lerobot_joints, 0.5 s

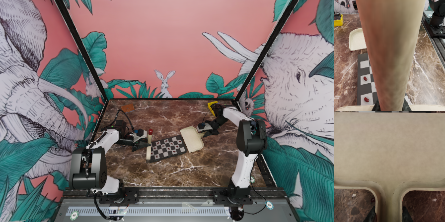R joints 4 116 87 -69 -32 -106, 345 -195 82, -16 52 -84, 96 28 0, 25. L joints 1 85 48 -51 69 87, 240 153 163, 4 -93 -37, -100 -5 0, 20. Camera -119 53 874, 65 0 -76, 0 -100 0
{"right_j1.pos": 3.5, "right_j2.pos": 116.3, "right_j3.pos": 87.3, "right_j4.pos": -68.8, "right_j5.pos": -32.0, "right_j6.pos": -105.6, "right_grip.pos": 27, "left_j1.pos": 1.2, "left_j2.pos": 84.5, "left_j3.pos": 48.2, "left_j4.pos": -50.7, "left_j5.pos": 68.6, "left_j6.pos": 87.1, "left_grip.pos": 21}

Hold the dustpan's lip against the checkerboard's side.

{"right_j1.pos": 4.5, "right_j2.pos": 119.9, "right_j3.pos": 89.0, "right_j4.pos": -66.7, "right_j5.pos": -31.9, "right_j6.pos": -104.9, "right_grip.pos": 0, "left_j1.pos": 1.2, "left_j2.pos": 84.5, "left_j3.pos": 48.2, "left_j4.pos": -50.7, "left_j5.pos": 68.6, "left_j6.pos": 87.0, "left_grip.pos": 0}
